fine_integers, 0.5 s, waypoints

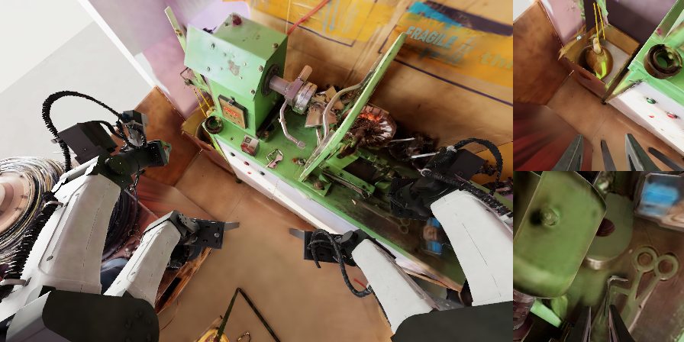R 153 -394 144, 6 -39 -92, -100 1 -7, 18. L 244 338 203, 64 4 -76, 14 -99 6, 40. Camera 57 -2 666, 28 8 -96, 10 -99 -5
15345,-39367,14448,20013,-20454,4794,1757,24359,33771,20345,29302,2466,10768,3958

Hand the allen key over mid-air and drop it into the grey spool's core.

14495,-39996,15006,19311,-20188,4857,1820,25947,35165,22648,29568,2616,12052,3978
